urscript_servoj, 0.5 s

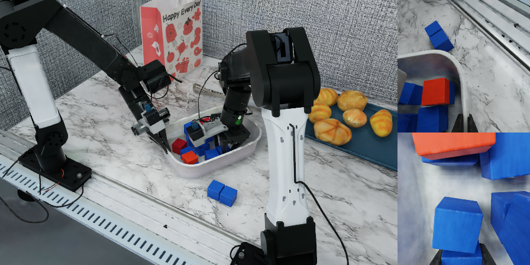R joints 40 118 82 -56 -11 -105, 258 -46 28, -16 11 -98, 58 81 -1, 31. L joints -30 89 37 -24 50 92, 158 64 64, -25 -74 -63, -83 50 -26, 6. Camera -366 -326 658, 67 38 -64, 49 -87 0
servoj([0.6935, 2.0641, 1.4234, -0.9855, -0.1963, -1.8313]) # right
rq_move(171) # right
servoj([-0.5241, 1.5591, 0.6499, -0.4222, 0.8744, 1.6007]) # left
rq_move(240) # left

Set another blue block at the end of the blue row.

servoj([0.6928, 2.0177, 1.4892, -1.1149, -0.2022, -1.8327]) # right
rq_move(215) # right
rq_move(253) # left
